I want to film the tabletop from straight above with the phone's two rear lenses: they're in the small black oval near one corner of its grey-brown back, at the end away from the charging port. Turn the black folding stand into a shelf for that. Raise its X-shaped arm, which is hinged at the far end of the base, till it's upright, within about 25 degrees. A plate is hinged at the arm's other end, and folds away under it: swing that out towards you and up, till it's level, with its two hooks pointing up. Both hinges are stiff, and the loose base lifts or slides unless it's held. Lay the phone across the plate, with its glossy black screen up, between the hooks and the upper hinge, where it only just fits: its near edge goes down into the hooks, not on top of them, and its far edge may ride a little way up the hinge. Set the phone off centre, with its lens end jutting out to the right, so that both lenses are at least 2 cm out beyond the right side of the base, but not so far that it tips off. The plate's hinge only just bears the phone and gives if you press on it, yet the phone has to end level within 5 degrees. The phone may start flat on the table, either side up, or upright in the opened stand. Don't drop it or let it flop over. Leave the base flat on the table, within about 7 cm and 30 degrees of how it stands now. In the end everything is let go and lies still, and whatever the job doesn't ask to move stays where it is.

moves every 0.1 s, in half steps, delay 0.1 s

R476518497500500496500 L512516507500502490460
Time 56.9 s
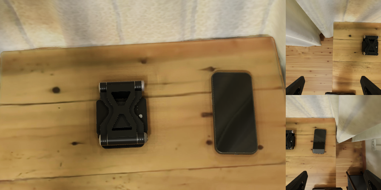C567 R571628307497588547600500507095 L433630299497589546600499508095

R452536494500502492500 L523534513499504482460
R434548491502502490500 L535546520499506472460
R458524496508508492500 L531530522503504476460
R464518502514512491500 L533524526507504474460
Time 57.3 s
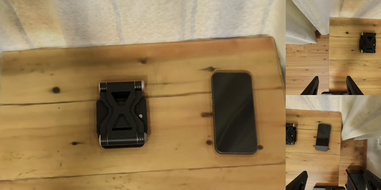C567 R562636305497591542599497512095 L436636299504591542599492507038

R460522506516514491500 L537528530507504472471
R442538501515512489500 L543538530506506468488
R462524504514514493500 L535526526505504472500
R466520508518516495500 L535524528505504472500
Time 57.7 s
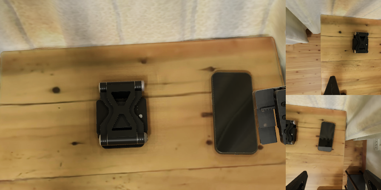C567 R551644303503590544599490513095 L441644301517590541598479506000

R460522508522516495500 L539528530503504470500
R444532501522512493500 L545540530502506466500
R458520506520512497500 L535530526501504472500
R461518510522516499500 L539528528503506470500
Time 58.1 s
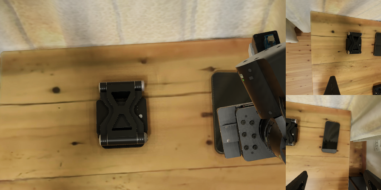C567 R544650301506587548598486512095 L445649303527588539595468505000

R455524512526516499500 L541526530504506468500
R442538505526512497500 L547538530502506466500
R456526508522512499500 L539528524501506472500
R457524514524514501500 L541526524501504470500
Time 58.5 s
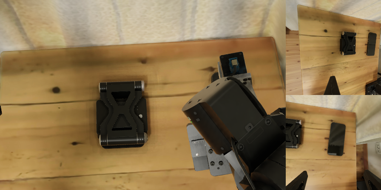C567 R535656300509584554598483510095 L449656306539584537590457505000

R451524514526514501500 L541524528502504468500
R438538505528510501500 L547536528498504464500
R452528508524510501500 L539528522497504470500
R453526510526512505500 L539526522499504470500
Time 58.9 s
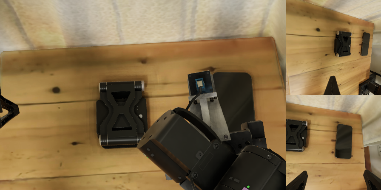C567 R526663299510579560598481508095 L454662309549580534584446506000

R447524511530512507500 L541524524500504468500
R436536505532508508500 L547532526498506464500
R452526508526508507500 L539526520497504470500
R451524510527508511500 L539524520497504470500
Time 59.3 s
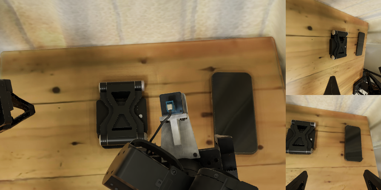C567 R517670298510573567598481506095 L458668311559574531577436507000

R443522511531508514500 L541522522498504468500
R432536503533504514500 L547532524496504464500
R448526505527506511500 L539526516495504470500
R448522507529506515500 L541524516495504470500
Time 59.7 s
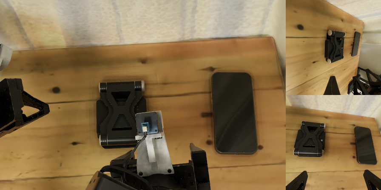C567 R507679296507566575599484505095 L463676314569567527567427510000

R441520511531506520500 L543520518496504468500
R436532505533502518500 L547528518494504466500
R448528505527502515500 L540524510493502470500
R463520516525504515500 L538518510495502474500
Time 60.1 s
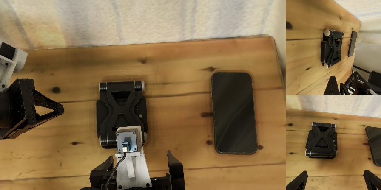C567 R500685296503559581599488505095 L467680316576561524560421512000

R475514527521504517500 L535512512499502478500
R483518527519504513500 L536514510499502480500
R489518525516502509500 L532516506497502482500
R489512523514502507500 L528512505497502484500
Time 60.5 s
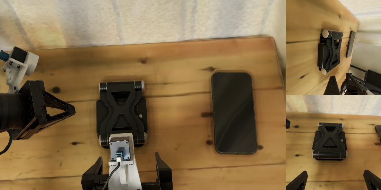C567 R495690298499554584600495505095 L471684317580556523555417513000

R493506522514504505500 L524506507499502484500
R495506520512504503500 L522504503499502486500
R499508518512504501500 L520506501497500486500
R501510518510504500500 L522506501497502486500
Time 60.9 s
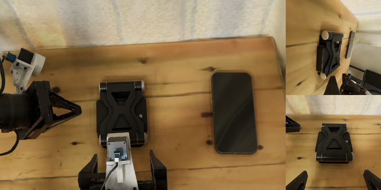C567 R493693300496551586600499505095 L474687318581554523552416513000

R503510518510504500500 L522508501497502486500
R503504514508504500500 L518504499497502488500
R505500510508504498500 L514498497498502490500
R506496508506504498500 L512494497498502490500
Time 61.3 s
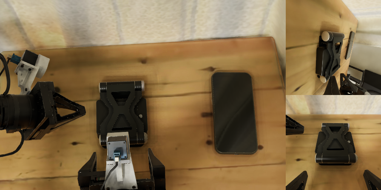C567 R492694301496550587600500505095 L475688319582553522551415514000

R510498508506504496500 L510494496498502490500
R510498508506504496500 L510494495498502490500
R510500506506504496500 L510496495498502490500
R510500506504502496500 L510498495496502492500
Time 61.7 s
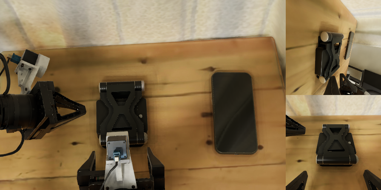C567 R492694301496549587600500505095 L475688319583551523550414513000

R508500504 L506498496498502494500
R504498502 L504498498
hold
hold
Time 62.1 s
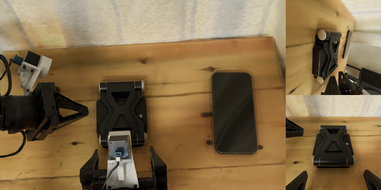C567 R493694302497548588600499504095 L476688318585549522547413514000

hold
hold
R498504504 L514514503
R496506508500502500500 L530528507
R498506508 L528528505
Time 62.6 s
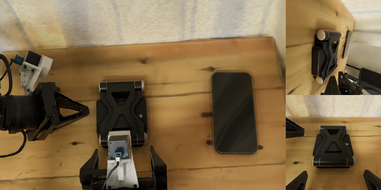C567 R493694302497547588600499504095 L478688318585548521546413514000

R498508510 L522534509502496500500
R493504512498502502500 L511532515504494500500
R491502514 L509534516506494500500
R490500509 L505524516506496502500
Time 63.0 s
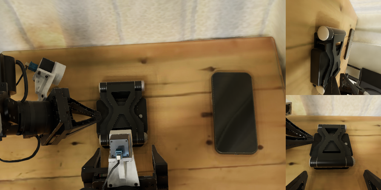C567 R494696303499548588600497502095 L482694317586548520545412515000

R487502511 L501518514506496502500
R485504511 L497516514506498502500
R485504511 L496516510
R484502507498500506500 L496520506
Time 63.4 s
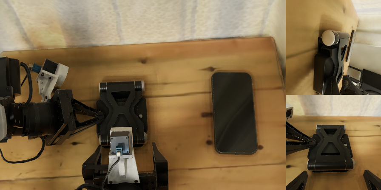C567 R495696305500547588600496502095 L483696319586547521545412514000

R484498505498498506500 L494518504
R484498503498498506500 L494522504
R488500503498498506500 L492526504
R488500503496498506500 L492528502500498506500
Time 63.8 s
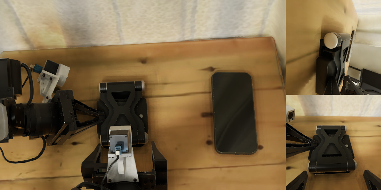C567 R494696305500547588600497502095 L483697319587545521543411513000

R488500501 L490528500500496508500
R490500502 L490528498498496510500
R496502498 L488528497498496510500
R500504498 L488528497495496512500
